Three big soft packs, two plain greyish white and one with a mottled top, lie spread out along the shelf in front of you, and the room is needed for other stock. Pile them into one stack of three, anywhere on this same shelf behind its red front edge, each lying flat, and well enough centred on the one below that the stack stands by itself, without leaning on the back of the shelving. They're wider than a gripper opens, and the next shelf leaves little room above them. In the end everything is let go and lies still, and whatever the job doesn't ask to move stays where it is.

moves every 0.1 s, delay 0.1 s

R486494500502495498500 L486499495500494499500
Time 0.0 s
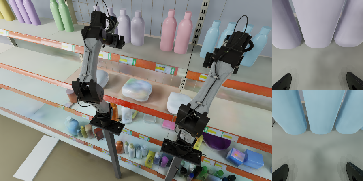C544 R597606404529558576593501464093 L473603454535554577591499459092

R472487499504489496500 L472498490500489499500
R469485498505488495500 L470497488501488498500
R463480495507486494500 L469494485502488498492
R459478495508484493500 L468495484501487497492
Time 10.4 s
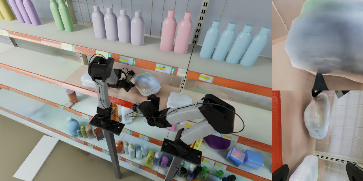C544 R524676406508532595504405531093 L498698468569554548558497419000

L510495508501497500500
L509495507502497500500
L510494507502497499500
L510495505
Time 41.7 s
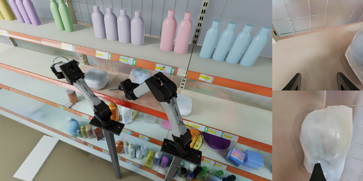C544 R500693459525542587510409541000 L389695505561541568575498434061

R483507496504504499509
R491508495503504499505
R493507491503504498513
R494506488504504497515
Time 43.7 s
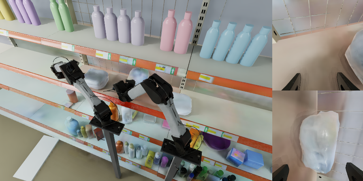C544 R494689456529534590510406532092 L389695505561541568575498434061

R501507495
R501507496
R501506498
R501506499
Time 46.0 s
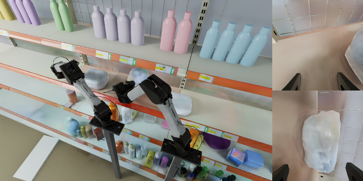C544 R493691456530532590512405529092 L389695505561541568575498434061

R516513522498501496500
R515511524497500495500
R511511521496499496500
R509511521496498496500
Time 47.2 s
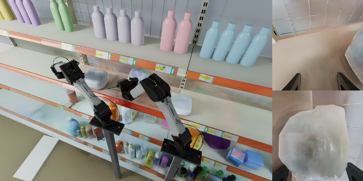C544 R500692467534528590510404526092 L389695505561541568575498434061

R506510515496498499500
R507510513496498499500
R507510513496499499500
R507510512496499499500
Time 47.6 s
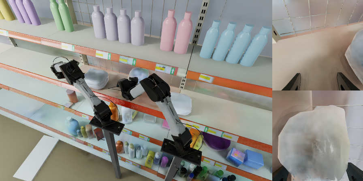C544 R500692468534528590510404526092 L389695505561541568575498434061

R506510512496499499500
R507510512496499499500
R507510512496499499500
R507510511497499500500
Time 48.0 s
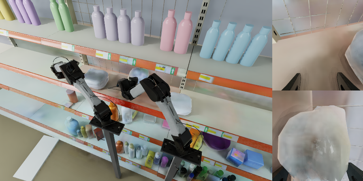C544 R500692468534528590509404527092 L389695505561541568575498434061

R507510511497499500500
R507510511497499500500
R507510511497499500500
R507510511497499499500
R507510511497499499500
R507510510497499499500
R507510510497499500500
R506510510497499500500
R507510509497499500500
R507510509497499499500
R506510509497499499500
R506510509497499499500
R507510509497499499500
R507510509497499499500
R507510509497499499500
R506510509497499499500
R507509511497499499500
R508507513497499499500
R508507513497499499500
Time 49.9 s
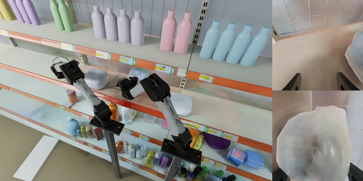C544 R500692469534528590509404527092 L389695505561541568575498434061

R508507512497499500500
R508506509497499499460
R507504506497499499460
R506500505498500500460
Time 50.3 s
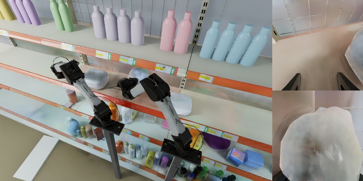C544 R500694470533530590509405529080 L389695505561541568575498434061

R507499506499500500460
R506494503499500500460
R505490501499500500460
R504486499
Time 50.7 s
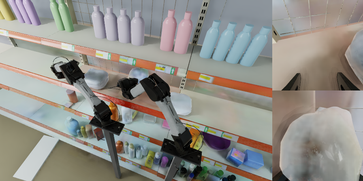C544 R500694470533530590509405529079 L389695505561541568575498434061

R503481497500500500490
R501476495
R501472492501499500490
R500468489
R498463487502498499490
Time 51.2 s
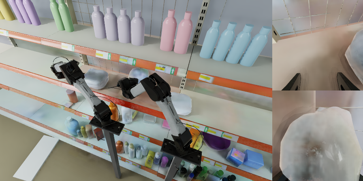C544 R500693469533532589509405531079 L389695505561541568575498434061

R496459487503498500490
R494455486504497500490
R493456489505498501490
R493458493506498502490
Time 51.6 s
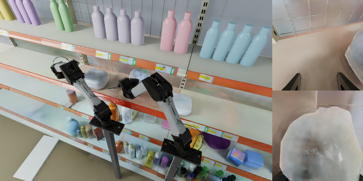C544 R501692466532534589506406533079 L389695505561541568575498434061

R494458497506499502490
R495459498506499502490
R495459498507499503490
R495459498507499503490
R495459498506499503490
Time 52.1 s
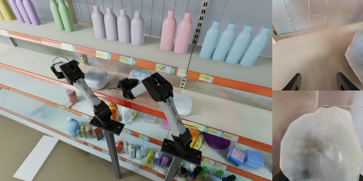C544 R501692465532534589505406534079 L389695505561541568575498434061

R494459498506500502490
R494458498506500502490
R494459499507500503490
R494459499507500503490
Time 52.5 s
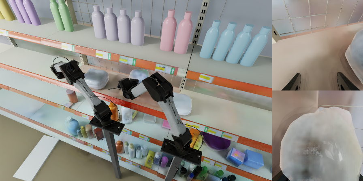C544 R501692465532534589505406534079 L389695505561541568575498434061

R494459499507500503490
R494459499507500503490
R500500500500500500490
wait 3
R498485496502500500490 L507501500
R497472493504500500490 L515501500
R497459490505500500490 L523500497
R497447487507500500490 L528490499
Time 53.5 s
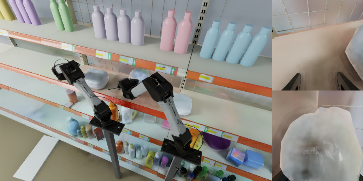C544 R501692464532534589505406534079 L391700504561541568575497434061

R499436486509500501490 L535483496
R502429486511501503490 L539482491
R505437490510502503490 L528486491
R512442486510502503490 L530490489497499498500
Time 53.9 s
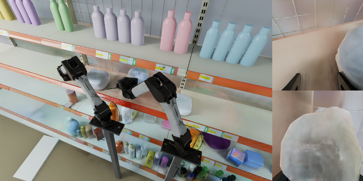C544 R499683460528532590502406533078 L402698502561541568575500434061

R518447480508502502490 L533493487
R516454482507502502490 L530494488497499498500
R517451480508501503490 L533493489497499498500
R522451474508500503490 L534494489
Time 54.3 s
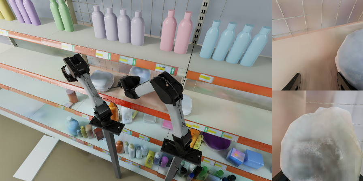C544 R503676455528531591502405532078 L411697498561541568575499434061

R521456476508500503490 L531494488497499499500
R521455476508499504490 L534494488497499498500
R522456474507499505490 L536494487
R519461477506499504490 L531495487497499498500
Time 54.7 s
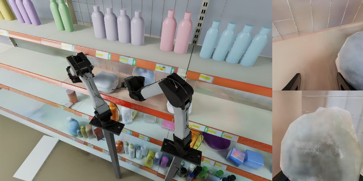C544 R510671446526529592501405530078 L420697494560541569575500434061

R518462478507499504490 L534496487497499498500
R520465475506498504490 L536496486
R516471479505498503490 L530497487497499498500
R517470481506498504490 L533497486496499498500
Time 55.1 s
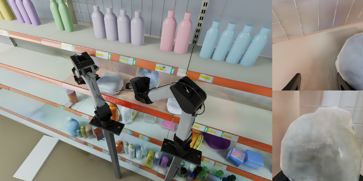C544 R517665439524528593501404529078 L431696490561540568575501433061

R518472480505498503490 L534498486497498499500
R515476483505498503490 L530498487497498499500
R516475485505499503490 L532499487496498498500
R517478484505498503490 L533500485497498498500
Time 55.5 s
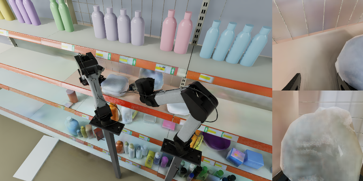C544 R522662433521528594501404528078 L441696486561541568574501433061

R515480487504499503490 L528500486496498498500
R516480487504499503490 L531500486496498498500
R518481486504499503490 L533500486497497499500
R517483488504499502490 L528500487497497499500
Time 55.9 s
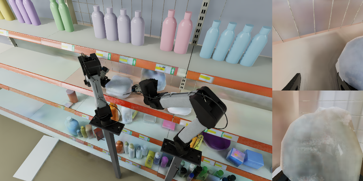C544 R525661428518528594501404528078 L451695482561541568574501433061

R518482488505500502490 L530501485496497498500
R519483487504499502490 L531501485497496498500
R517484489504499502490 L527502487496497498500
R518483488504499503490 L528503486495497498500
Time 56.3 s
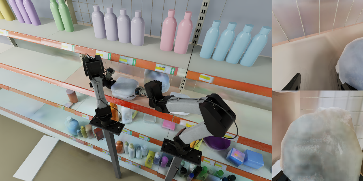C544 R531660423516528595500404528078 L462695478562540568573501432061

R519484486504499503490 L529502486497496499500
R515485489504499503490 L524501487497497499500
R516484489504499503490 L521502488496496499500
R518485486504498502490 L520501490497495500500
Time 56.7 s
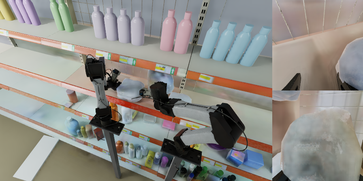C544 R536658419515528595501404528078 L471695474563541566573500432061

R515487488504499502490 L518498487498497500500
R508486495505500502490 L511496486498499499500
R502488500504500502490 L491488485499502500507
R502490500503500502490 L479482482499506500507
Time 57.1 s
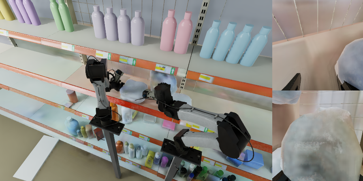C544 R539658416513527595500404527078 L476695470562543565573497432063

R502489500503500502490 L481479489504508500500
R503489500503501502490 L483469496511511501500
R503488500504501502490 L483469495510512501500
R503487500504501502490 L481470495511512502500
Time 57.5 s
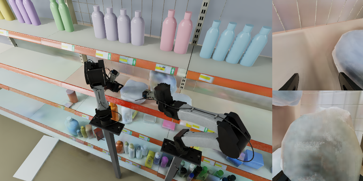C544 R539658416513528595500404528078 L470692464566547558570488430068

R503488500504501502490 L488473501514510503500
R503487500504501502490 L490476501514510504506
R503487500504501503490 L490480498510508503506
R503487500504501503490 L488480501511507503500
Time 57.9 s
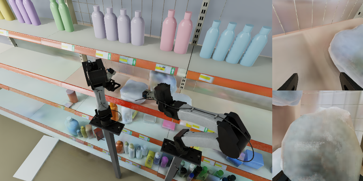C544 R539658416513528595500404528078 L465687461571545554564489424072

R503487500504501503490 L489482502511506503500
R503487500504501503490 L491485501509506503500
R503487500504501503490 L492488501507505502500
R503489501504501502490 L491490502507505502500
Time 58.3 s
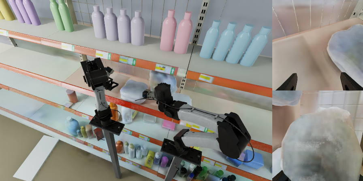C544 R539657415513527595500404527078 L462683460574543552560492421073

R502491501503501501490 L491490502507504502500
R500494501 L492491502507503502500
R500495501 L494493503506502502500
R500495501 L496495503505502501500
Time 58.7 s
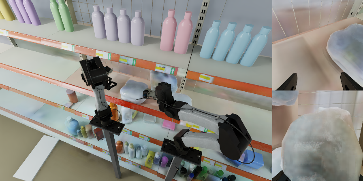C544 R540656416513526596501403526078 L461681460575543550558495419073

R500495501 L497496503504501500500
R500495501 L497496503503501500500
R500495501 L497496503
R500496500 L497496504
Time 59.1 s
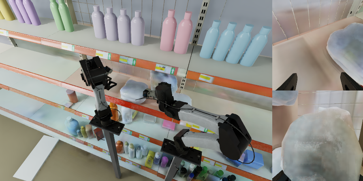C544 R540656416513526596501403526078 L460681460575543550557496418073

R501496500 L497496504
R501496500 L497496503
R500496500 L497496503
R500497500 L497496503
R500496500 L497496504
R500497500 L497496503
R500496500 L498497503
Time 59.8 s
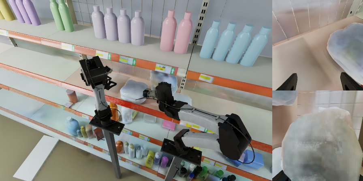C544 R540656416513525596501403525078 L460681460575543550557497418073

R500497500 L499497502
R500497500 L499497502
R500497500 L499498502
R500496500 L499497502
R500496500 L499497502
R500497500 L499497502
R500497500 L499497502
R500497500 L499497502
R500497500 L499498502
R500497500 L499499501
R500497500
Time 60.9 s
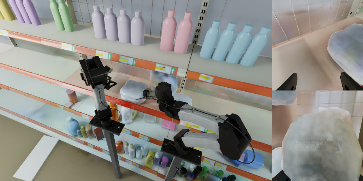C544 R540656416513525596501403525078 L460680460576542550556497418073

R500497500
R500497500 L500503486499500502481
R499497500 L500506471497500504481
R499498500 L501507465498501506491
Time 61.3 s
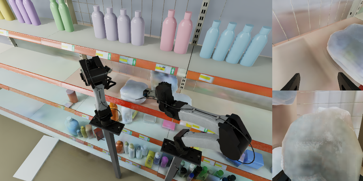C544 R540656416514525596501403525078 L460680459576542550557495418059

R499498501 L503511460499503510480
L504515456498504511480
L503516458498504511490
L505518458499504512483
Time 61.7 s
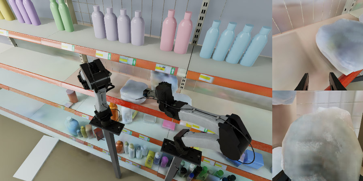C544 R540655416514525596501403525078 L460680447574547548557494418035

L509519456498505512483
L510518462498505510492
L516518466498506509491
L524519465498506507491
